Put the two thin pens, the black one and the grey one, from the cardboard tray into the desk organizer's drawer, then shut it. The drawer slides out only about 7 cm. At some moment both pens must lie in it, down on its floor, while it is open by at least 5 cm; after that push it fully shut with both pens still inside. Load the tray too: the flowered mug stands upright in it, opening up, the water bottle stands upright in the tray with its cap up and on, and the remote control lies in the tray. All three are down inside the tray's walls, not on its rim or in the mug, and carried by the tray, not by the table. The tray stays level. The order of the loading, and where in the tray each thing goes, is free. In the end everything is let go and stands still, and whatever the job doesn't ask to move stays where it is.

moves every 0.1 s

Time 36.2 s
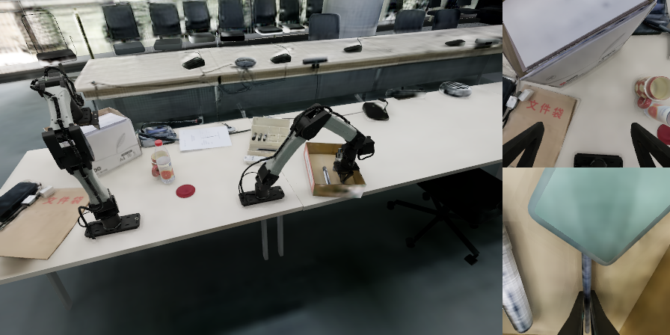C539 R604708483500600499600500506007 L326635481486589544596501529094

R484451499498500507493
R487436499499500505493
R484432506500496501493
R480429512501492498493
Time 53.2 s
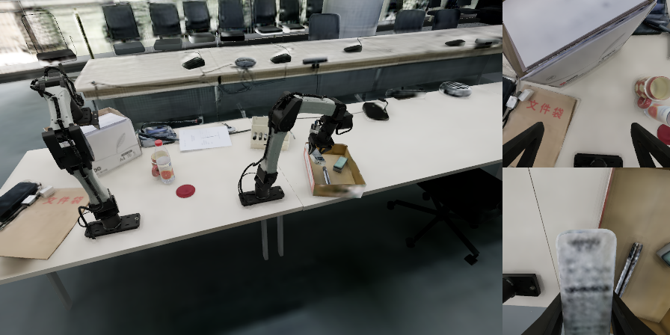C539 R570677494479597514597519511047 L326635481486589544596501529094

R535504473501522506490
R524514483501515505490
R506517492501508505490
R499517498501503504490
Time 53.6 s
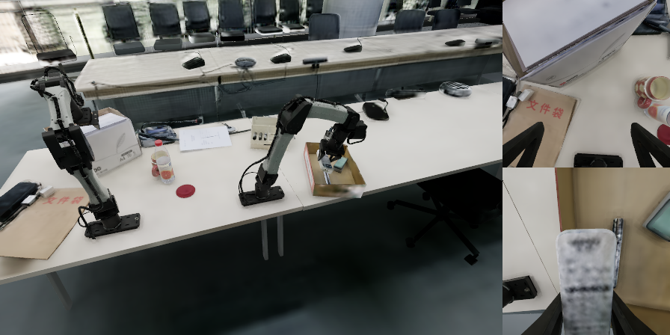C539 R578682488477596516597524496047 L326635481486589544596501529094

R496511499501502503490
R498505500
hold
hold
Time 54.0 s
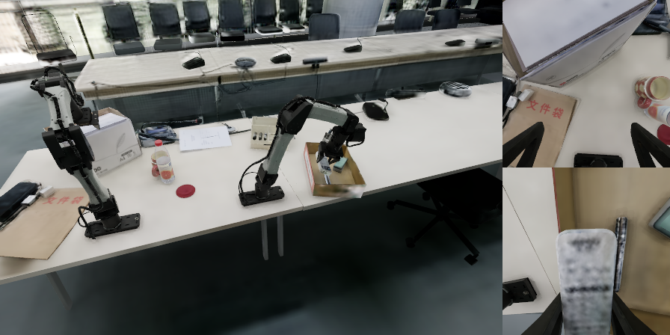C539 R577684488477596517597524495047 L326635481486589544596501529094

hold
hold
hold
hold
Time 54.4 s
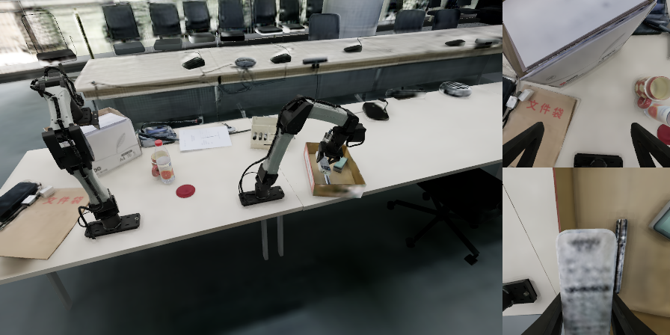C539 R577684488476596518597525495047 L326635481486589544596501529094

R499499498
R499498498
R499498499
R499498500
R499498500
R502511500500499498490
R506523500501499496490
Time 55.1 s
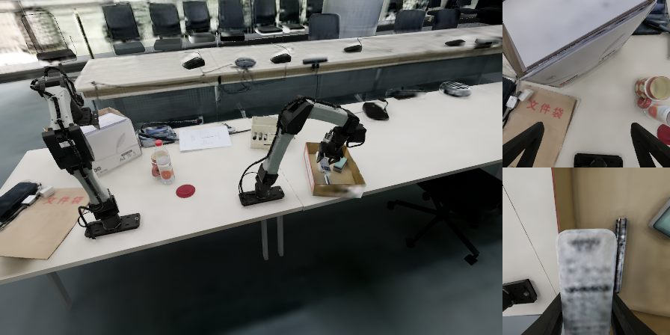C539 R577685487476595518597526494047 L326635481486589544596501529094

R504536499501499496490
R504541498501498496490
R506538499501498496490
R507533499501498496490
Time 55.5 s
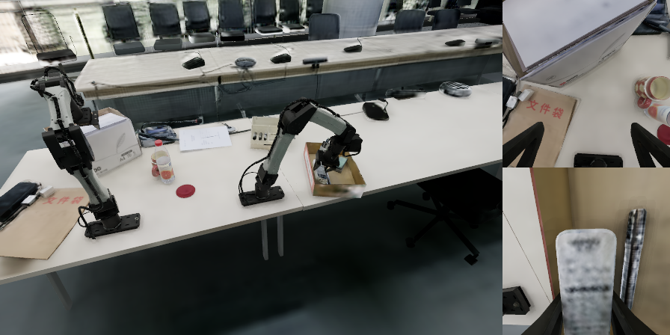C539 R575696486473595517596528493047 L326635481486589544596501529094

R508527500501498495490
R507524500501498495490
R504521500501498496490
R502520500501498498490
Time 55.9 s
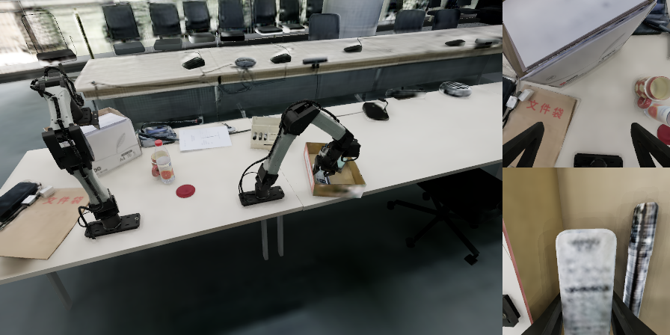C539 R574702486474595517596528493047 L326635481486589544596501529094

R503515500
R504510500501498498490
R504506500501498497490
R503504500501498497490
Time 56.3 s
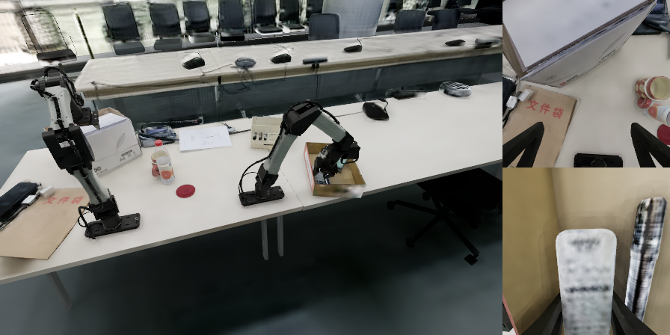C539 R574705486473595517596528493047 L326635481486589544596501529094

R503504500501498497490
R502504500501498497490
R502503500501498498490
R502501500
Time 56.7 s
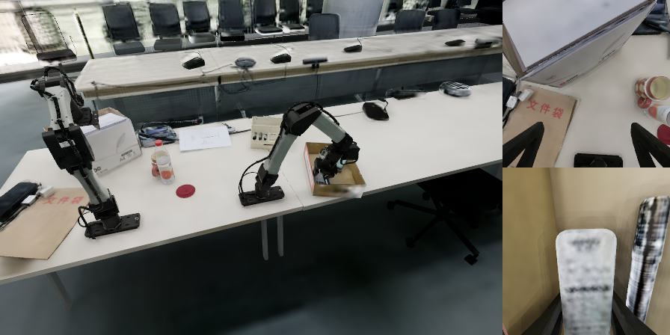C539 R574706486474595518596527494047 L326635481486589544596501529094

R503500500
R502500500
R502500500
R502500500
R502500500
R502500500
R502500501
R502500501500499499514
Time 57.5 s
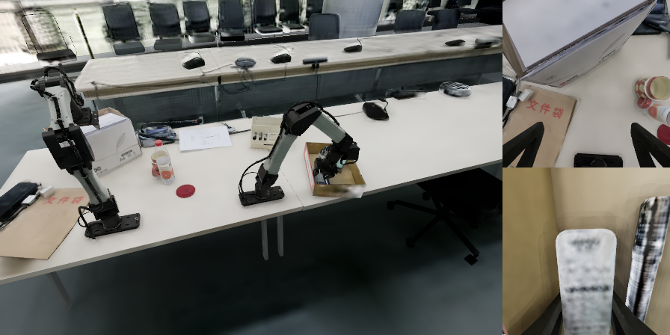C539 R575706486474595518596527495048 L326635481486589544596501529094

R502500501500500499509
R501500500500500499506
R498499500
R498499499
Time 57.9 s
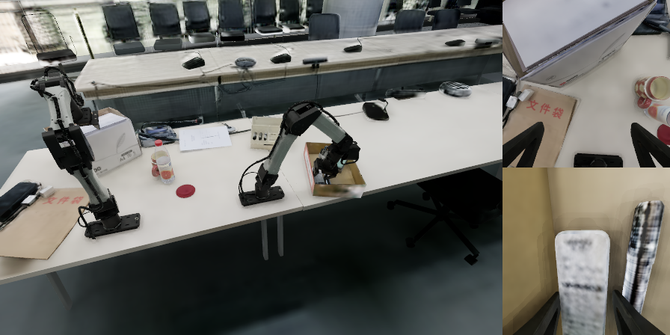C539 R576706486476595518597525496056 L326635481486589544596501529094

R498499499
R493485497498501504500
R488471494497501507500
R489453494498501507500
R492439495498502505500
R485433506500500502500
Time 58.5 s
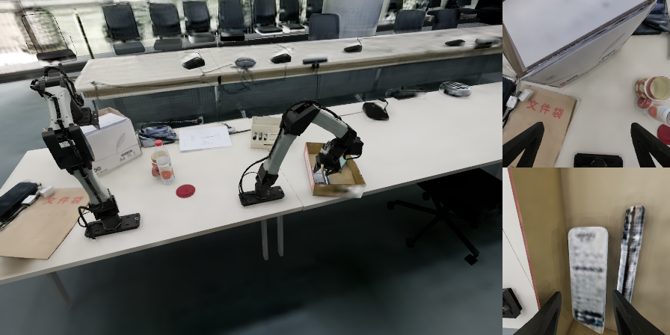C539 R577696486474595518596527496056 L326635481486589544596501529094

R476434516501498501500
R457444531503495501500
R445452546505492501500
R435459551505490501500
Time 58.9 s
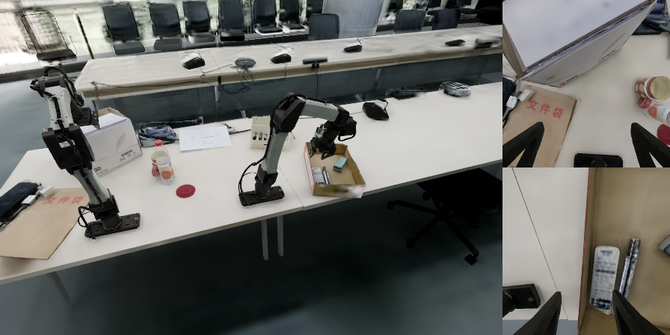C539 R568680497479596520598520506056 L326635481486589544596501529094

R429466549505491503500
R427471544504492504507
R427473541504493504507
R425474537504493503505
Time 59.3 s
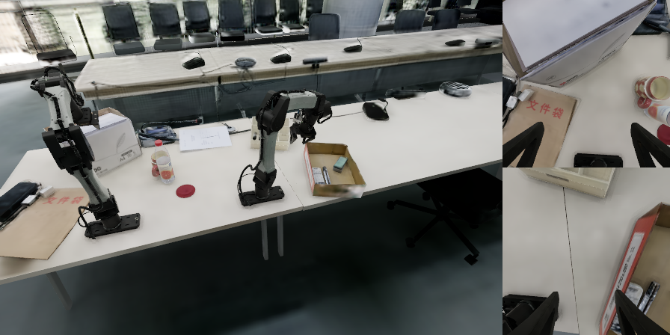C539 R547671513477595523595518524062 L326635481486589544596501529094

R424475533504493503500
R423476527505493503500
R424477523505493502500
R423478516506493502500
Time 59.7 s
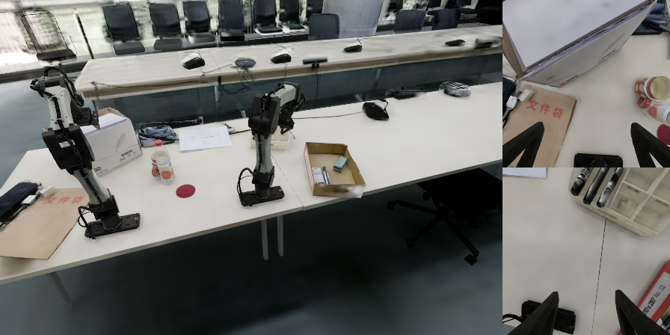C539 R521665522472593522590517540062 L326635481486589544596501529094

R424477513508493501500
R424478507509494501500
R424478504509494501500
R426480499509495501500
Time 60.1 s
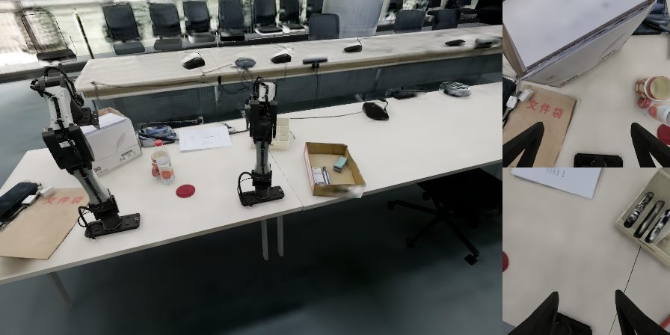C539 R494659522466591523581516556062 L326635481486589544596501529094

R428481497510495501500
R430481492511495501500
R430480491512495501500
R429480490512495502500
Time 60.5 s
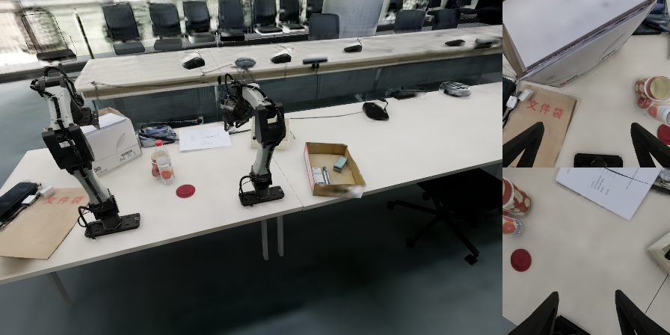C539 R468655515462590521570513571062 L326635481486589544596501529094

R428479490513495504500
R426476491514494505500
R422474494515494507500
R418474495514493508500
